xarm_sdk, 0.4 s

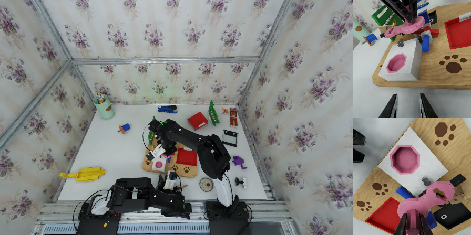R 269 -10 103, 2 4 -100, 82 57 3, 14. L 154 9 44, 92 22 -34, 5 -90 -43, 29. Camera -127 -60 887, 64 -1 -77, -1 -100 0
right.set_servo_cartesian([268.6, -9.7, 103.2, 178.0, -1.2, 124.9])
right.set_gripper_position(137)
left.set_servo_cartesian([153.9, 8.8, 43.7, -127.9, -56.5, -43.7])
left.set_gripper_position(279)

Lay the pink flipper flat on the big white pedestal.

right.set_servo_cartesian([264.9, -16.4, 100.2, 180.4, -0.4, 125.4])
right.set_gripper_position(0)
left.set_servo_cartesian([155.1, 15.7, 49.4, -122.8, -54.6, -48.2])
left.set_gripper_position(290)
